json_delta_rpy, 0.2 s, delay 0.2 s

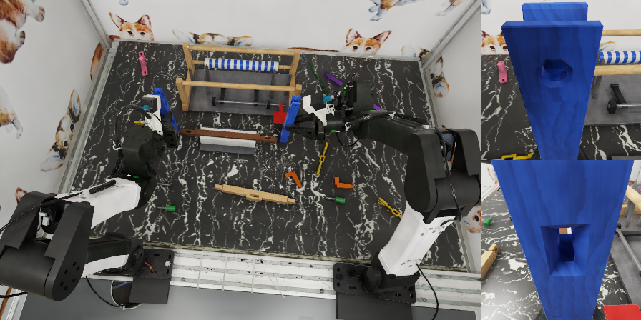R 383 -73 119, 1 97 -25, 100 -1 1, 22. L 372 265 139, 97 -2 -26, -2 -100 1, 20. Camera -33 35 801, 40 3 -92, 8 -100 1

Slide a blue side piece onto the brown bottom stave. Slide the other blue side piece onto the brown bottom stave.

{"right": {"position": {"x": -2.8, "y": 2.5, "z": -2.0}, "rotation": {"roll": 0.0, "pitch": 0.8, "yaw": 0.1}, "grip": 0.00}, "left": {"position": {"x": -0.1, "y": 0.2, "z": 0.3}, "grip": 0.00}}
